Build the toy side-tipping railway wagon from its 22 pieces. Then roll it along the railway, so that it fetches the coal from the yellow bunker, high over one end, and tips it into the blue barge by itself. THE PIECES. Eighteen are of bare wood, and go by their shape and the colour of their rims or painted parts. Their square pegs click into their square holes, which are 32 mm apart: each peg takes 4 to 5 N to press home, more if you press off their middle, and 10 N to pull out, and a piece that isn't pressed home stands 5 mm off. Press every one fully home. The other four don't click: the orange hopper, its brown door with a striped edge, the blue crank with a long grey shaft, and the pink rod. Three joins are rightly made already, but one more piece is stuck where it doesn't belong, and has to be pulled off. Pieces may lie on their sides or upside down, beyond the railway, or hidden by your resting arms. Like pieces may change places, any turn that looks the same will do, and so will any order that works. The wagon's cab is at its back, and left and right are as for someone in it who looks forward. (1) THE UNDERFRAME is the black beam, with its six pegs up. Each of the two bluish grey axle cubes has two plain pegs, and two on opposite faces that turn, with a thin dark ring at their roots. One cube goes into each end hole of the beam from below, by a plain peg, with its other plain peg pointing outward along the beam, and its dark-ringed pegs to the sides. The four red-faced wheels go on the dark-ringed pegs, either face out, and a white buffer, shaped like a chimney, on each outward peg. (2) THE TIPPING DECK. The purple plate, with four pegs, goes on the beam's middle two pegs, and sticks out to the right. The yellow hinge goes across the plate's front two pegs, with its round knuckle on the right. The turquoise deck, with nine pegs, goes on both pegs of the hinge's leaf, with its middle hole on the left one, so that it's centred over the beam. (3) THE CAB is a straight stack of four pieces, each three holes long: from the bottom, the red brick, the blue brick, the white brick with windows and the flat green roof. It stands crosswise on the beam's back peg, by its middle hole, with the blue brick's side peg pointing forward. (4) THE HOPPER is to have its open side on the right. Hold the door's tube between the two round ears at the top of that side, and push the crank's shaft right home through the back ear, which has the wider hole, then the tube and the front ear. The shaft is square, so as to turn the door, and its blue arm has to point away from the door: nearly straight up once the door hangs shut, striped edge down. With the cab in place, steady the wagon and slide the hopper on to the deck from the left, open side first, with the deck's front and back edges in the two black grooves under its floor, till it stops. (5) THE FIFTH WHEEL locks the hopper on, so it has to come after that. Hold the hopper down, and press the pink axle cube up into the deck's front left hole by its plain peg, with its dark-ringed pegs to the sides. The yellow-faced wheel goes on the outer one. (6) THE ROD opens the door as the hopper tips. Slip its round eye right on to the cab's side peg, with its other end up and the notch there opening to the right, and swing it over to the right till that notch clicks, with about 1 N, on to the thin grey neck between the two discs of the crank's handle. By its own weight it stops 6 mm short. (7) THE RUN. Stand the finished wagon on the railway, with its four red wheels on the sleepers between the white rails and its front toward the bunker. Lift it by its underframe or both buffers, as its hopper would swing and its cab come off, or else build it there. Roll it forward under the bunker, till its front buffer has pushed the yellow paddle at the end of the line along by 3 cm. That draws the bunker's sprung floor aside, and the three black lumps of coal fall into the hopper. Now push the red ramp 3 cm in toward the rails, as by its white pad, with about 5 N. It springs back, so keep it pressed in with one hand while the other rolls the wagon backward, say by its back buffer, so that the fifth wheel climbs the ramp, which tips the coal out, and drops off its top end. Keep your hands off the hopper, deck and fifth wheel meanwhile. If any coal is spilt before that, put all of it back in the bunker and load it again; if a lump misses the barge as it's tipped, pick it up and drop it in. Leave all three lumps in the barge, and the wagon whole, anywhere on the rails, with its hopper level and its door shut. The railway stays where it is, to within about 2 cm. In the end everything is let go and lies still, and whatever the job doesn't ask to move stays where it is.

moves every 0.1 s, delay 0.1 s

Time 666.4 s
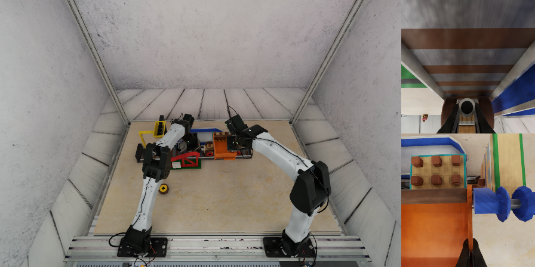C548 R541676383497587550600500504004 L498711403549587503496498600017

R500506499
R500503499
R501502498
R501502498
R502502498
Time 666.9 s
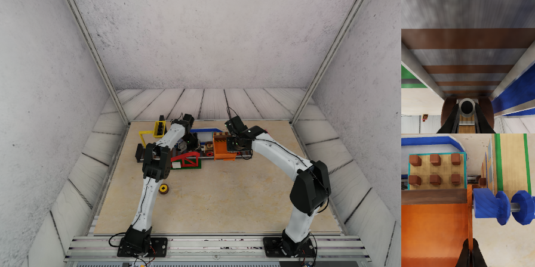C548 R541678383497586550600501504004 L498711403549587503496498600017

R502502498
R502502498
R501502498
R501502498
R501502498
R502502498
R502502498
R502502498
R501502498
R501502497
R502502498
R502502498
R501502498499499499498
R498503497500499498498
R500503500
R502503503
R502503505
R502503507
R499500510500500499498
R498497514501500500498
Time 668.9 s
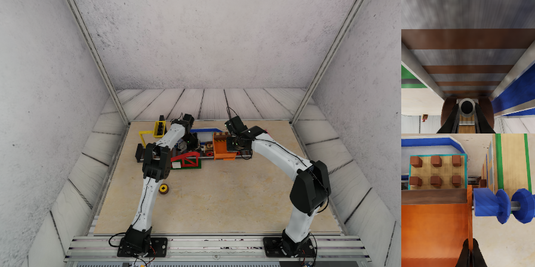C548 R541678384497586551600500505004 L498711403549587504496498600017

R499497515
R500497514
R500497511
R500497510
R500497509
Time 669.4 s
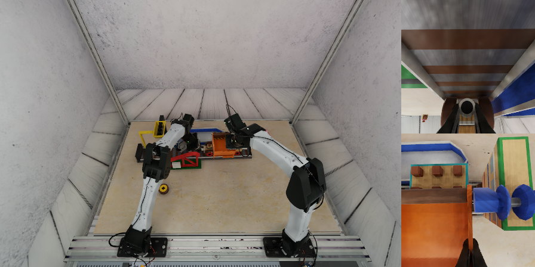C548 R540678388497586551600500505004 L498711403549587504496498600017

R500497508
R500497506
R500497504
R501498503
R500497503
R500498503
R501497503
R501498503
R500497503
R500497503
R500498503
R500497503
R501498503
R500498503
R500497503
R500497503
R500497503
R500497503
R500497503
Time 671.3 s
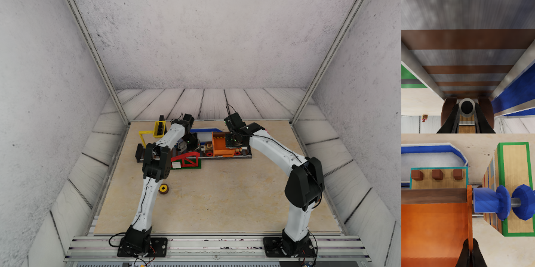C548 R540678389497586552600500505004 L498711403549587504496498600018

R500498503
R501498503
R501498503
R500498503
R500498503
R500498502
R501496503502501501498
R502494504503502501498
R502494507503502501498
R502494510503502501498
R502494513503501501498
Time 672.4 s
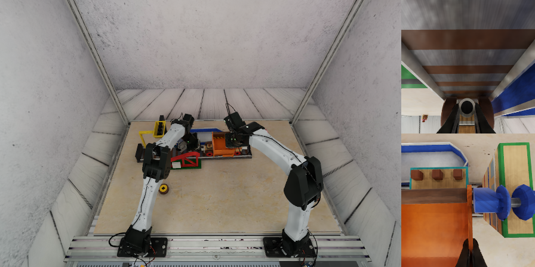C548 R540677389497586551600500505004 L498711403549587504496498600018

R502494516503501501498
R501494516503501501498
R501494518503502501498
R501494519504502501498
R501493517504502501498
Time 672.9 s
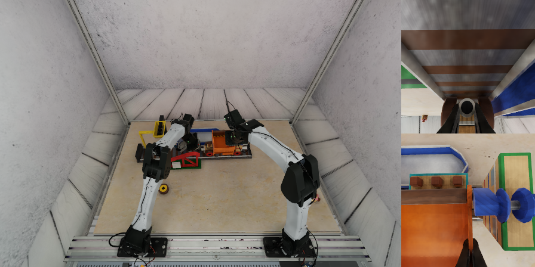C548 R540677393497587550600500505004 L498711403549587504496498600018

R501494511503501500498
R501493511503501500498
R501493511503501500498
R501494510
R501494507
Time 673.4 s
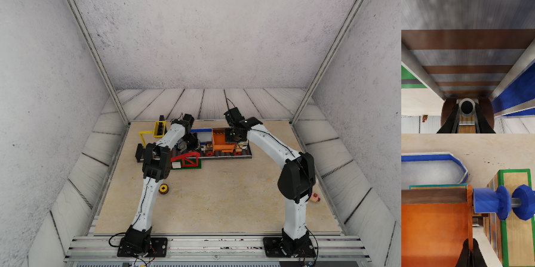C548 R540677397497586551600501504004 L498711403549587504496498600018

R501494504
R501494503
R501494503
R501494503
R501494503
R501494503
R501494503
R501494503
R501494503
R501494503
R501494503
R501494503
R501494503
R501494503
R501495503
R502499501500500500498
R502504499499500499498
R502503503
R502503507
R502503511
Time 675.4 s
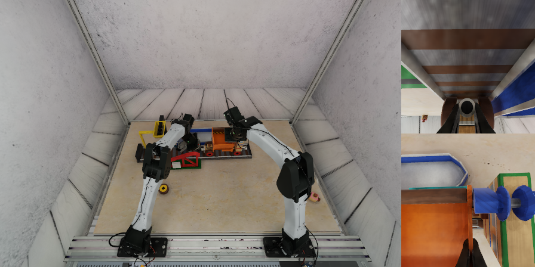C548 R540677397498586551600500504004 L498711403549587504496498600018

R501503514
R502503513
R502503513
R501503512
R501503513
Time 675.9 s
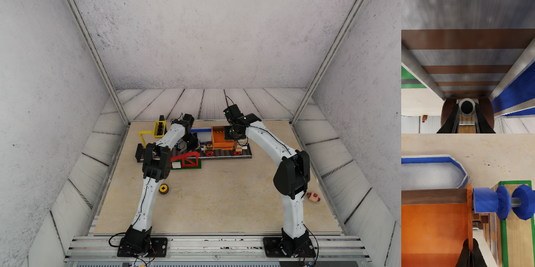C548 R540677400498587549600500505004 L498711403549587504496498600018

R501503515
R501504515
R501504515
R501503512
R501503509
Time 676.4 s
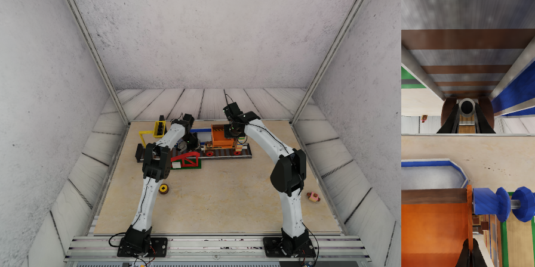C548 R540677403498587549600500505004 L498711403549587504496498600018

R502503507
R502503507
R502503507
R502503507
R502503507
R502503507
R501503506
R501503506
R501503505
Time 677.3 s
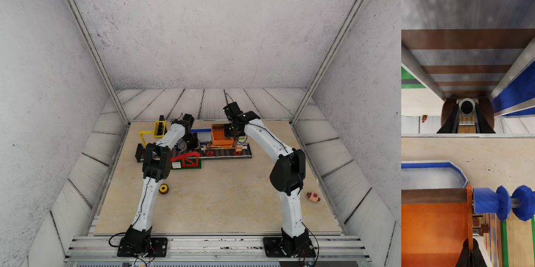C548 R540677404497587550600500505004 L498711403549587504496498600018

R501503502
R501502500
R501503500
R501503500
R501503500
R501503499
R501503500
R501503500
R501503500
R501503500
R501503499
R501503500
R501503500
R501503499
R500502498500500499527 L500501500500500500526
R500501497499500500527 L500502500500500500526
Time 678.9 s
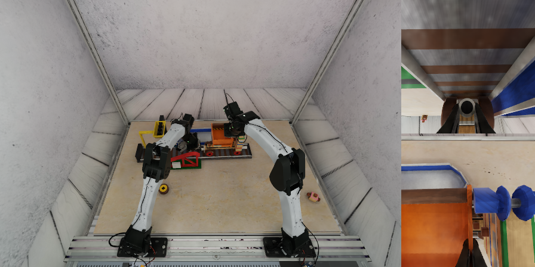C548 R540677405497586551600500505007 L498711403549587504496498600022

R500502496498500500520 L500502500500500500517
R497506489495498500500 L500502500
R494509485494498500500 L499503501
R494511484493497499500 L499503501
R494512483492497499500 L499503501
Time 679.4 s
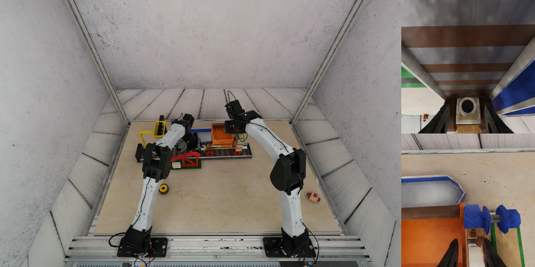C548 R542675409499583556600500502029 L498710403550587504497497600043

R494512482492497499500 L499503501
R493513482492497500500 L499503501
R493512482492497500500 L499503501
R494513482492497500500 L499503500
R493513482492497500500 L499503500
R493513482492497500500 L499503500
R494513481491497499500 L498503499
R494513481491497499500 L498503499
R494513481491497499500 L498503499
R494513481491497499500 L499503499
R494514481491497499500 L499503499
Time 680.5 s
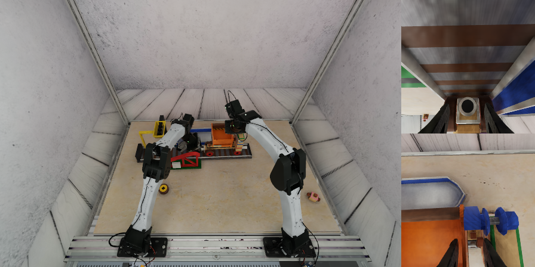C548 R542674409499582557600500502029 L499710403550587504497497600043

R496513483492497500500 L498503499
R495511485493497500500 L498503499
R495511486493497500500 L498503499
R495511486493498500500 L499503499
R495511486494498500500 L499503499
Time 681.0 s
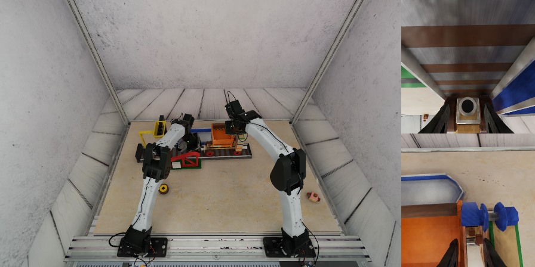C548 R542675408500584555600499502029 L499710403550587504497497600043

R494510487494497501500 L499503499
R494510487494497501500 L498503499
R494510487494497501500 L498503499
R494510488494498501500 L499503499
R494507486494498500500 L497501499
R494504485494498500500 L495498499
R495496482494497500500 L492490499
R496487481495497501500 L491481499
R505477478496497499500 L489471500
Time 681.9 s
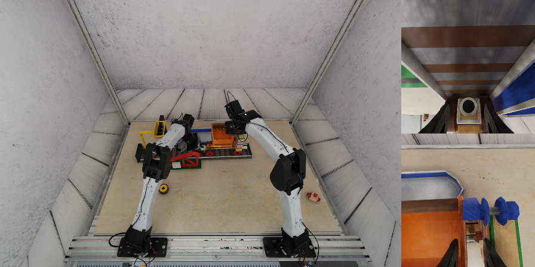C548 R542674407500584554600499502029 L498710402550587503497498600043

R514469475496496498500 L486462502
R534463472496494494500 L485465501
R551457471497492491500 L485472498
R569466471494490487500 L489483495
R578482470491488483500 L493490495
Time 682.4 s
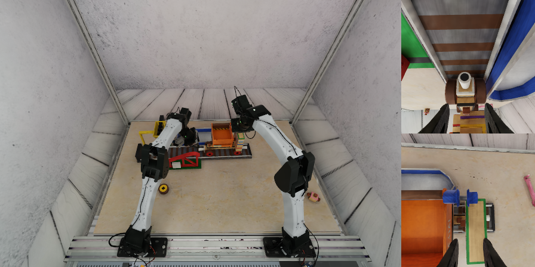C548 R552664403503585553600493506029 L495700404550587505497497600043

R579508466484484480500 L495493497
R577527463479482478500 L496494499
R574533459477480479500 L497493501
R572531456476479481500 L497493501
R569525450477478484500 L497493501
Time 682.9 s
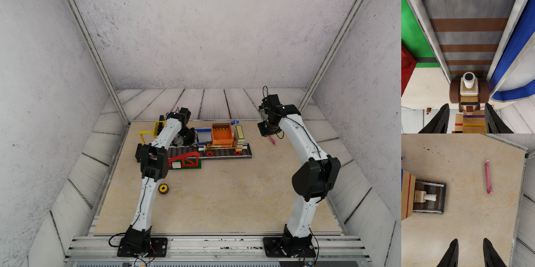C548 R586667394518590539594472520029 L494700402549587503497499600043

R566522446477477486500 L497493502
R561523439475476488500 L497493502
R557523437475475491500 L497493502
R551525432474475494500 L497493502
R546526427473475497500 L497493502
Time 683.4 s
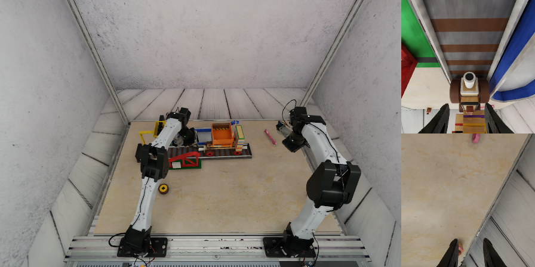C548 R616677376527595518582468547029 L494700402549587502497499600043

R538526422473474500500 L497493502
R532526420473473503500 L497493502
R523528422474474506500 L497494502
R516529425476475508500 L497494502
R506530441481479509500 L497494502
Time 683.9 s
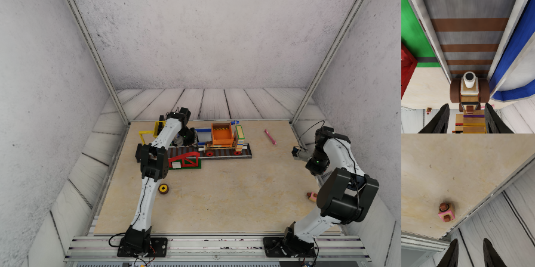C548 R635687348527596495568485572029 L494699402549587502497499600043

R499530454486482508500 L497494502
R494524472491487507500 L497494502
R491519482495491505500 L497494502
R491510489497494504500 L497494502
R489507489497496504500 L497494502
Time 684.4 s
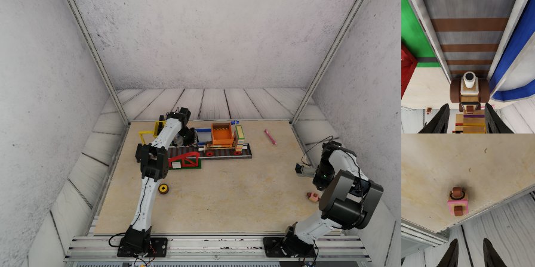C548 R639697337524596487557497582029 L494699402549587502497499600043

R489503488496498505500 L497494502
R487503486496498505500 L498494502
R487503485495499505500 L498495502
R487503485495499505500 L499495501
R487503484495499506500 L499496501
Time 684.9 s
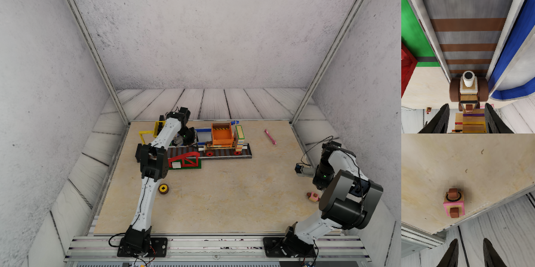C548 R640697338525596489556495583029 L494699402549587503497498600043

R486503485495499506500 L498496501
R486504485495499506500 L498496501
R486503485495499506500 L499496501
R486503485495499506500 L498496501
R486503485495499506500 L499496501
R486503485495499506500 L499497501
R486503485495499506500 L499497501
R486503486495499505500 L499496501
R488503488496499504500 L499497501
R492501493498499503500 L498497501
R494500496 L498497501
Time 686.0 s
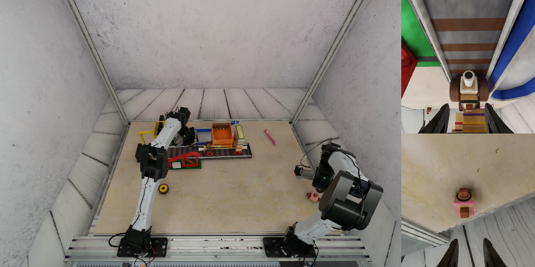C548 R638698335523596485555500583029 L494699402549587503497498600043

R495500497 L499497501
R495500498 L499497501
R495501498 L499497501
R495501498 L498497501
R495501498 L499497501
R495501498 L499497501
R495501498 L499497501
R495500498 L499498501
R496500498 L499498501
R498500499 L499498501
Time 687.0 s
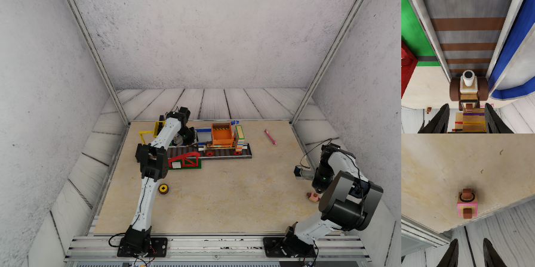C548 R637698334522596485555501584029 L494698402549587503497498600043

L499498501
L499498501
L499498501
R500509498500501501510 L499498501
R501517497500501501510
R502519498500501500506
R505518501
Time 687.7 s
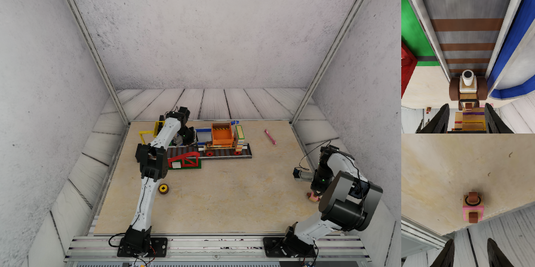C548 R636701332520596483555503584038 L494698403549587504497498600043

R507516504
R507516504
R507515504
R506513504
R506513503
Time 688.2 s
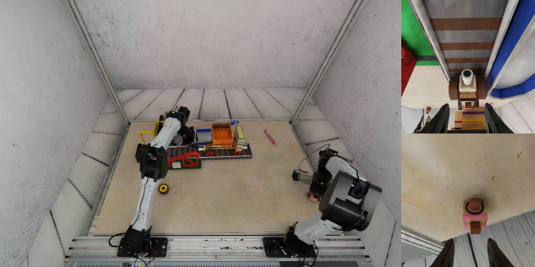C548 R637705332521597484555502583039 L494698403549587504497497600043

R505514502
R505515501
R504513502
R504510503
R504507503
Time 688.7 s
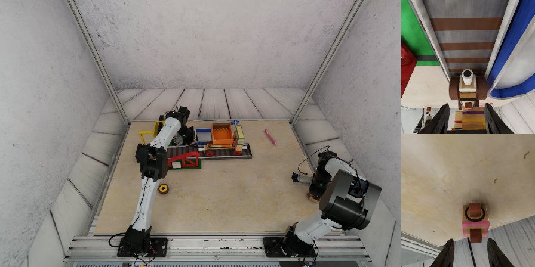C548 R637708332521597485555501583039 L494698403549587504497497600043

R504507502
R503507502
R503507501
R503507501
R503507501
R503506501
R503506501
R503506501
R503506501
R503506501
R502505501
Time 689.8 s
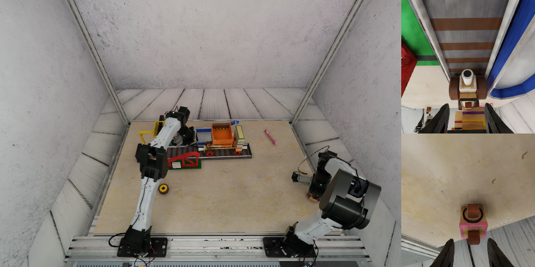C548 R638708332521597485555501583039 L494698403549587504497497600043

R502503502
R501501502
hold
hold
hold
R501500501500501500462
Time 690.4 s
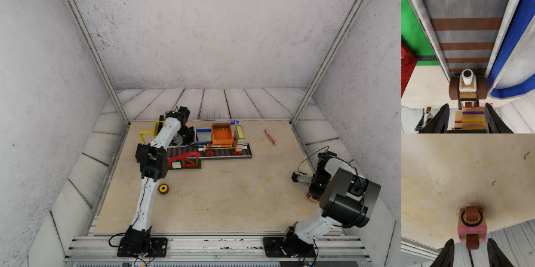C548 R638709332521597484555502583039 L494698403549587504497497600043

R501500501500500500462
R501500501500500500482
R501499501500500500489
R501499501500500500489
R501499501500500500489
L497495500499500500510
R501498501 L494490500499500501510
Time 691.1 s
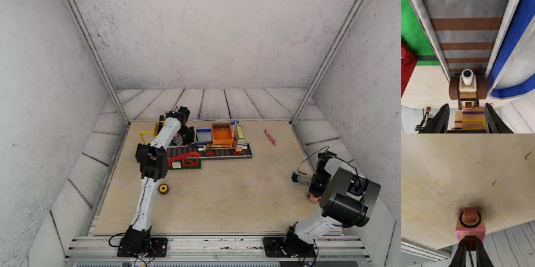C548 R638710332521597484555502583013 L494697403549587504497497600045

R501495501 L492481499502503501505
R501492501 L489484495502505502500
R501484501 L496487490506513504500
R501476501 L503482488512520506500
R494469506504504500490 L514475487522528507500
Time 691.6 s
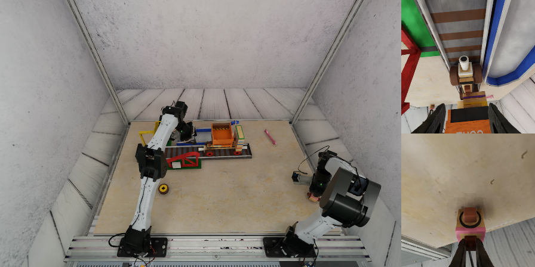C548 R638708333521597484555502583013 L492688403550587507503490599052

R487465510508508501490 L521467486529533508500
R471463519515517504490 L528465483533536509500
R457462528520524506490 L530468486536538509500
R443467536523531512490 L526477488536537510500
R436472539523536517490 L522481490537537511500
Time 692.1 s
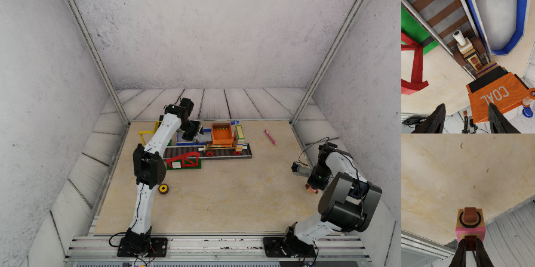C548 R631698339517598494566494575013 L500675394548586514542463582052

R431477540520541522490 L521482489538536511500
R429480540518543525490 L521479488539536511500
R425479538513544528490 L521477485541536511500
R424479536510543531490 L521477485542535511500
R421476533505543533490 L519483484542535512500
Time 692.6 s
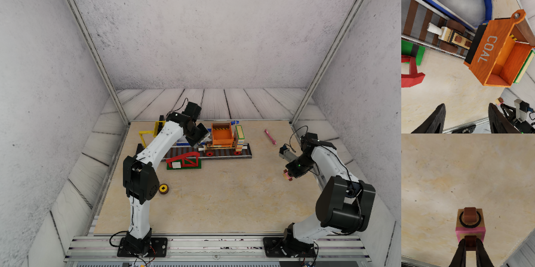C548 R605693353494599510591501541013 L507667383549583526575445535052

R419476529500542535490 L519487485542534513500
R417475522494540536490 L519495486542534514500
R416474518489539536490 L518500485542533515500
R416471511484537536490 L517504484542533515500
R415469506480535536490 L515504483543532515500
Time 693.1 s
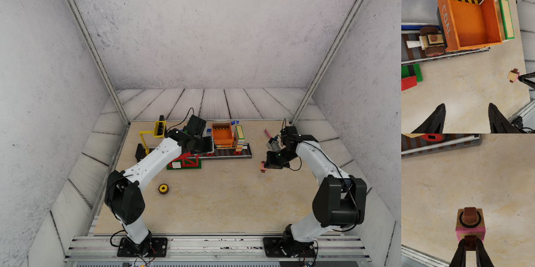C548 R575687359464592514593537497013 L512666370552577537586455476052

R416467499475533534490 L513504482544532514500
R417466495471531533490 L512503480545531514500
R420469490466528530490 L509503479546530514500
R423472487463525527490 L508503478547529514500
R431477485462522523490 L505503479545527513500
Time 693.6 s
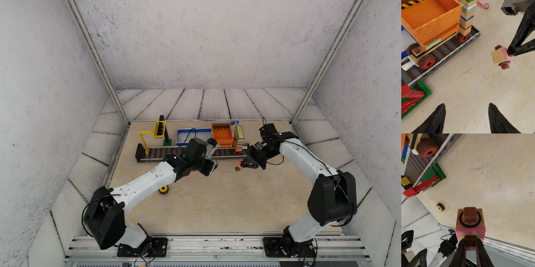C548 R544680356437578503567556451013 L513673355556569546570491429052

R437480485462519519490 L504503481543524512500
R452482489470514515490 L504499489536518508500
R463483493477511512490 L504496494530513505500
R477484498487507509490 L505491502521507502500
R485485501493504507490 L506490505514504499500
